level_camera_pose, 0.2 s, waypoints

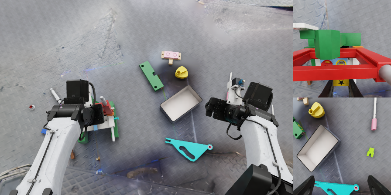R 267 709 228, -10 89 44, 96 21 -20, 88. L -194 712 202, -2 96 27, 99 -3 16, 25. Camera 875, 0 93 36, 100 0 0
R567677307490589544596521480088 L451678300498596527599497516025

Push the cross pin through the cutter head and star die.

R575681307488589545595523480089 L451678300498596527599497516000
